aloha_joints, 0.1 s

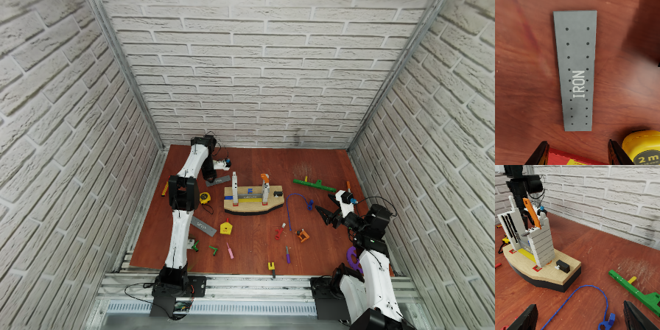R joints -23 43 24 -4 -60 -22, 265 -257 212, 75 62 -21, 64 -77 2, 76. L joints -7 146 140 -84 0 64, 484 241 60, -1 0 -100, -95 -32 1, 52. Camera -107 56 915, 62 -1 -79, 1 -100 2
[-0.126, 2.546, 2.443, -1.467, 0.003, 1.120, 0.56, -0.394, 0.757, 0.410, -0.071, -1.046, -0.393, 0.82]

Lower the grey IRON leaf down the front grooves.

[-0.125, 2.548, 2.442, -1.462, 0.007, 1.120, 0.56, -0.394, 0.757, 0.410, -0.071, -1.046, -0.393, 0.82]
